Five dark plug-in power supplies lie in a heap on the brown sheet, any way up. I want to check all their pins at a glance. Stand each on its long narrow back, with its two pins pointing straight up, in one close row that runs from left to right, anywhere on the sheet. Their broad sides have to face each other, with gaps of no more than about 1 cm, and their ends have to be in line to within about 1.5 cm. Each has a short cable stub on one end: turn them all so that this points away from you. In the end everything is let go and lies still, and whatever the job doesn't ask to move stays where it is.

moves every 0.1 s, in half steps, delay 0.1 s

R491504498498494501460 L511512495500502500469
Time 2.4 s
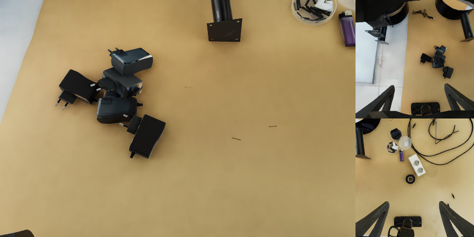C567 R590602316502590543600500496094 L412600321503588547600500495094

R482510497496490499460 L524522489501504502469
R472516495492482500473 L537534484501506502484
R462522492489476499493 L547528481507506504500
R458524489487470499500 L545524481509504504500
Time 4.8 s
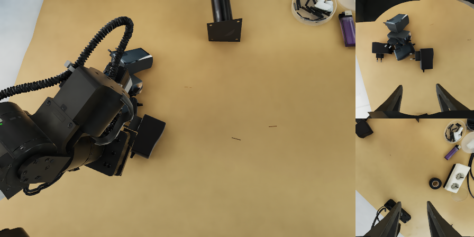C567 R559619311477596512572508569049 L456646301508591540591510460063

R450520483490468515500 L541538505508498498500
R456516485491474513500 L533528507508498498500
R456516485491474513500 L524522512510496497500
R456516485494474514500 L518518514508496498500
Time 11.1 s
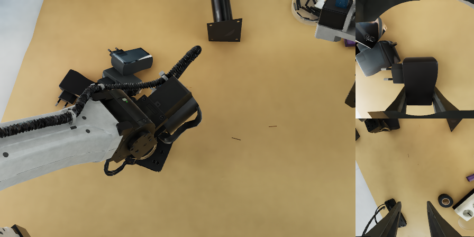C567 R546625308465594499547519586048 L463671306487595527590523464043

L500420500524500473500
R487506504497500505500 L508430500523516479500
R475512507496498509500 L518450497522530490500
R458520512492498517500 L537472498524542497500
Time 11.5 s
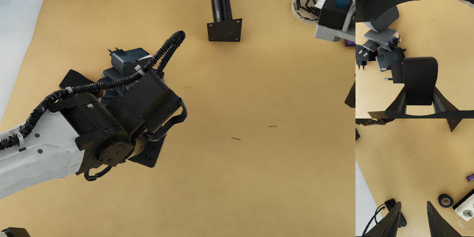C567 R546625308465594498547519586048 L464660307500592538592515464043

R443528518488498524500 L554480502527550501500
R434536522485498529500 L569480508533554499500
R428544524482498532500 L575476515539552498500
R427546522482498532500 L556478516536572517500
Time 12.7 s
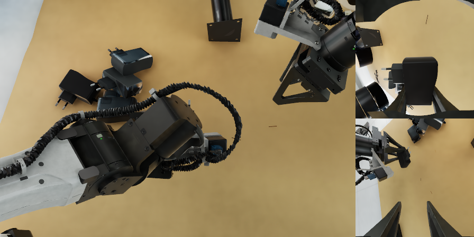C567 R520637314437576483533546582048 L477658307515583554484556418043

R459532501485500523500 L555492510529544509500
R466526499487500520500 L552494515528534505500
R472530497486500518500 L553496512528532505500
R476530494485498514500 L542494509523526502500
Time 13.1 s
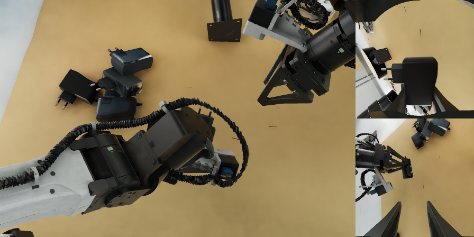C567 R516638315432571482530549582048 L483657308521578558469562428043

R475534492484496511500 L534492509523522500500
R475534490486494508500 L527490509520518499500
R474536488485494506500 L526494505520518499500
R476532490485494506500 L524494506518518499500
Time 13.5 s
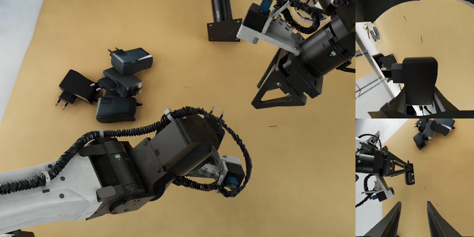C567 R514641314432570478527552581048 L487657308525574563460567437043

R477530492487496506500 L524494506518518499500
R478530494488496508500 L524492506518516499500
R478526496489496507500 L524492504518514497500
R482524497489498507500 L519494503513512496500
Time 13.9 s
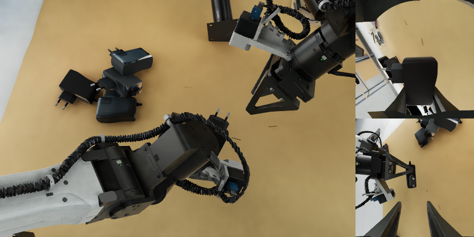C567 R512642313433570475526554580048 L489657309528571565456569443043

R487520497489498507500 L514494505510508497500
R489516499492500508500 L514492505507506496500
R489516499492500508500 L512492505507506496500
R489516499492498508500 L512494505507504496500
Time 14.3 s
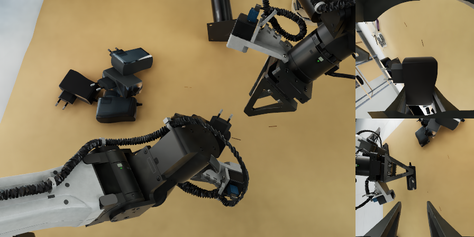C567 R511643313432569475525554580048 L490657309530569566454571446043

R491516498491498507500 L509494504505504496500
R495514497493500504500 L507496502
R499506496 L504498501
hold
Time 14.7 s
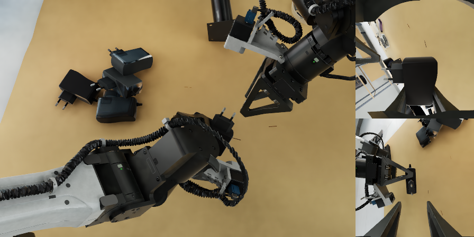C567 R510645313430566472524558578048 L491656309532567567454573448043

hold
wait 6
R486508494497494497500
R472516489495490495500
R465522487493488496500
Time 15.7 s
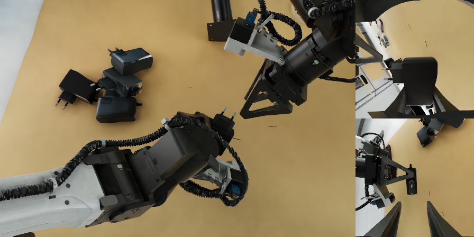C567 R509646311431566470523559578048 L491656309532567567454573449043

R463524487493488496500
R471520491495492495500
R474514497495494497500
R477510500497494497500
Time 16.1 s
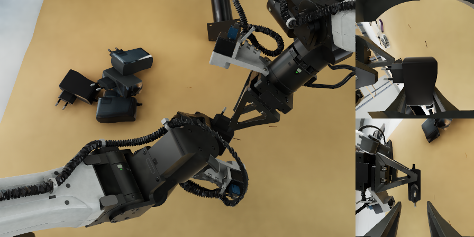C567 R505650308434566464519562576048 L491656309532567567454573449043

R478512502497494497500
R479512500497494497500
R481514497497494497500
R481514497497494497500
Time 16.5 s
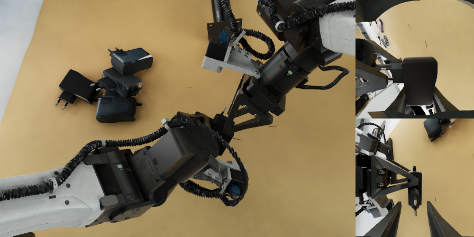C567 R502651307435566461518562576048 L491656309532567567454573449043

R484510500
R487506506
R491504507
R491502507
